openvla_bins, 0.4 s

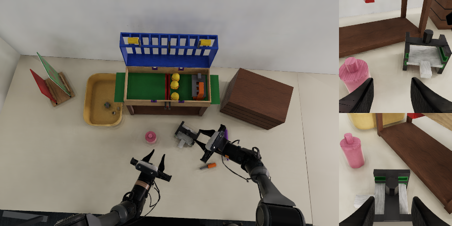R 118 95 910, -74 -32 59, 54 -80 25, 40. L -44 165 890, 37 -68 64, 91 41 -9, 39. Camera 1002, 3 -28 -96

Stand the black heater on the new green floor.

128 128 128 128 128 128 103 160 138 139 127 132 141 102
